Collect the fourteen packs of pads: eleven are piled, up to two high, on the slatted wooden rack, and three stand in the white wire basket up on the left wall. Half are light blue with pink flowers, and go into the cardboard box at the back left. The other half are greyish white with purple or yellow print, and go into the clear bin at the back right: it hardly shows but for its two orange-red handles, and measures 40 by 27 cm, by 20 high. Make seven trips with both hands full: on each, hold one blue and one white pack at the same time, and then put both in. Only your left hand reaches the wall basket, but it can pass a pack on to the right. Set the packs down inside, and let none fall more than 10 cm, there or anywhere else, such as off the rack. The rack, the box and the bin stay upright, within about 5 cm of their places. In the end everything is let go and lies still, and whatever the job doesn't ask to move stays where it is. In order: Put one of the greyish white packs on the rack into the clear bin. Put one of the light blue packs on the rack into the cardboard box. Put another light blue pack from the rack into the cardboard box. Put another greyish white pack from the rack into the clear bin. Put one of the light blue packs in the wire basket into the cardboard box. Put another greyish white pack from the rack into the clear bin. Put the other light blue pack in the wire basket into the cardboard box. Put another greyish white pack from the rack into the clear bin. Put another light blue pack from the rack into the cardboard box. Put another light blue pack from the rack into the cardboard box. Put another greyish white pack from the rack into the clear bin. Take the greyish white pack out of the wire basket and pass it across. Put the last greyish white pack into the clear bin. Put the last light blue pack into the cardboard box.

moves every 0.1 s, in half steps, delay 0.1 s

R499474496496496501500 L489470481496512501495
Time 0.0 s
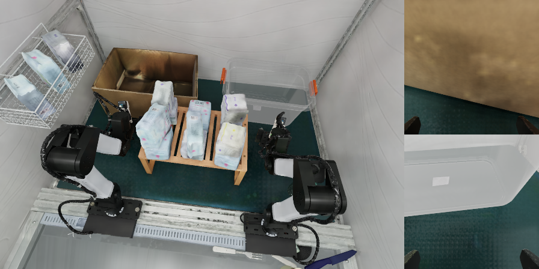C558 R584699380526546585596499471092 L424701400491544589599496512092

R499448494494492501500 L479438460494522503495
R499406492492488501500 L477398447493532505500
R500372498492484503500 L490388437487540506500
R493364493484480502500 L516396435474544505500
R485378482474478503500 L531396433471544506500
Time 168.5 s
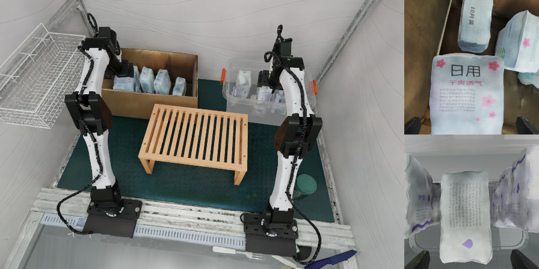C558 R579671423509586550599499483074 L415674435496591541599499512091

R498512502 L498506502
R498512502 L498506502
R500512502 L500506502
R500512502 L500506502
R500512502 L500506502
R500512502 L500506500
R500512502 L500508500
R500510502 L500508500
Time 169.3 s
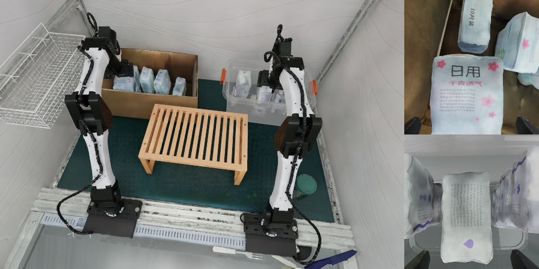C558 R579671423509586550599499484074 L415673435496591541599499512091

R500510502 L500508500
R500510502 L500508500
R500506502 L500508500
L500508500
L500508500
L500508500
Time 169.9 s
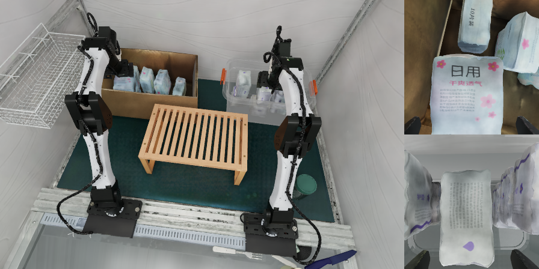C558 R579673424509586549599498484074 L415673435496591541599499512091

L500508500
R499472492504500501500 L520488495504500501500
R498444486506500499500 L541470490510500503500
R498430472514500498500 L556460478521502503500
R496420458522500497500 L567436471533502504500
R494430436522498497500 L556402464539504503500
R493418432526498497500 L540386468538504501500
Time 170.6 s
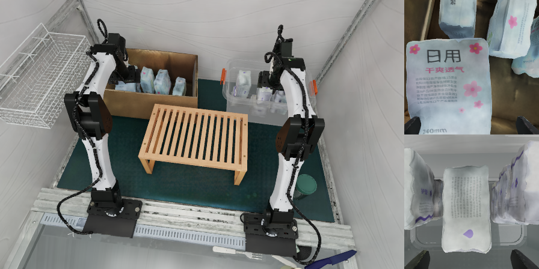C558 R579670419509586550599498484074 L423675428496591541600500510091

R496418456526498497500 L518404483533502502500
R495414450516500498517 L510406470520504501500
R494414436504500499517 L510402456512508500500
R492416412490500501509 L514388440508512501500
R490402396486500502500 L519368429508516501500
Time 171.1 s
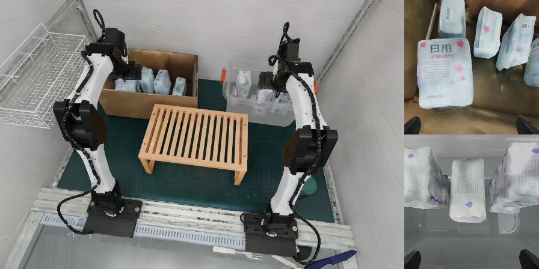C558 R577659409509582556599499486091 L427662423497586551600499508091

R493416414490500501500 L516388441508514501500
R495448432492500501500 L512426456506510501500
R497478450492500501500 L510468470500508500500
R499490466 L510486481500506500500
R499486474 L508484487502506500500
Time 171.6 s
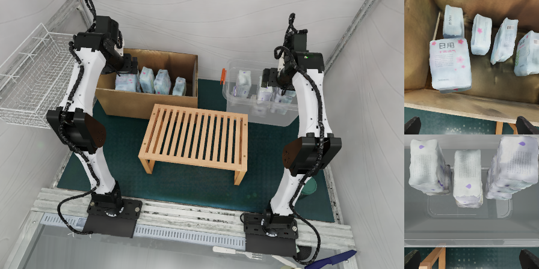C558 R576649401509585552599498486091 L428648416498585553600500504091

R499482480 L509480491504506499500
R500482482 L509480491504506499500
R500482486 L505480493506504499500
R501486492 L503480496506502499500
R500496498 L500484498
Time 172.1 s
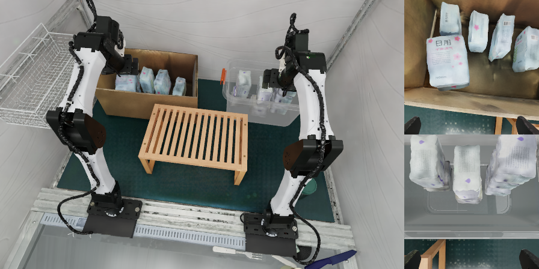C558 R576646398509585552599498486091 L429647415500585553600499501091

R500506502 L500494502
R501510504 L501502506
R501510504 L499502506
R501510504 L499502506
R501508504 L501502506
R501508504 L499504506
R501508504 L499506504
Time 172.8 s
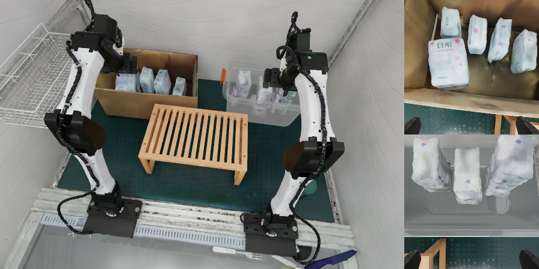C558 R576645397509584553599499486091 L429645414500584555600499501091

R501508504 L501506504
R501508504 L501506504
R501508504 L501506504
R501506504 L501506504
R500504502 L499506504
L501506504
L500504502
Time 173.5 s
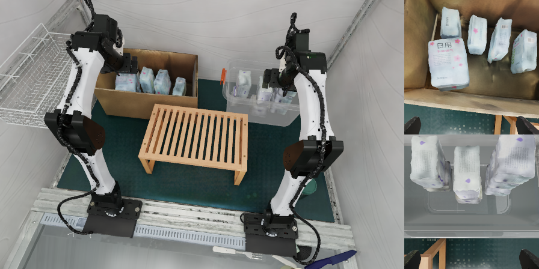C558 R576647398509585552599498486091 L429645415500584555600499501091

hold
hold
hold
hold
hold
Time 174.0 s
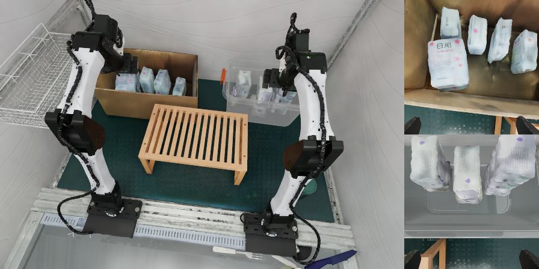C558 R576647398509585552599499486091 L429646415500584554600499501091

hold
hold
hold
hold
hold
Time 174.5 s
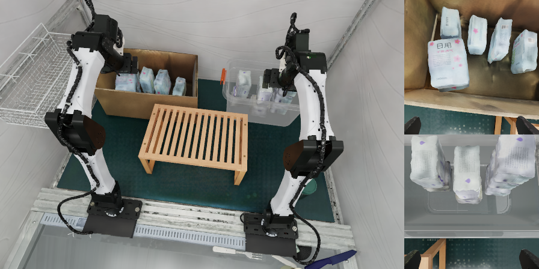C558 R576647398509585552599499486091 L429646415500584554600499501091

hold
hold
hold
hold
hold
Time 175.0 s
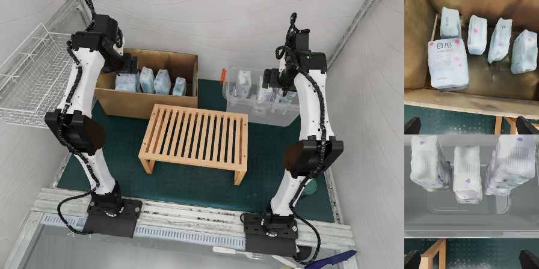C558 R576647398509585552599499486091 L429646415500584554600499501091

done
